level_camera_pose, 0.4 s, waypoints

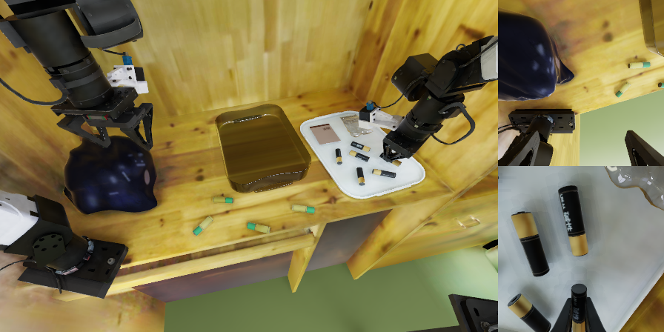R 328 411 371, -3 99 15, 76 -8 64, 14. L -240 238 280, 0 100 -1, 98 0 -17, 85. Camera 439, -6 75 66, 100 7 0
R582603343497599515576492564014 L440560320500600499598500483085

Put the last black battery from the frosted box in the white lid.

R583604342497599516576492565027
